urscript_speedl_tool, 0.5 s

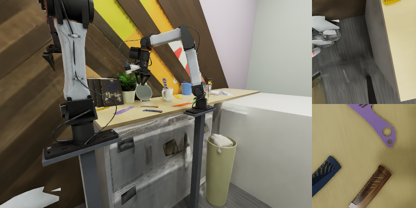R -98 63 878, -19 98 -6, -42 -2 91, 78. L -387 -22 614, -13 94 33, 91 -2 42, 89. Camera 230, 0 22 97, 100 1 0

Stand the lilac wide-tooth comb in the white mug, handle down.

speedl(in_tool([0.155, -0.010, 0.167, 0.25, -0.08, -0.93]), a=5) # right
rq_move(45) # right
speedl(in_tool([0.016, -0.078, -0.059, 0.11, 0.07, -0.25]), a=5) # left
rq_move(1) # left
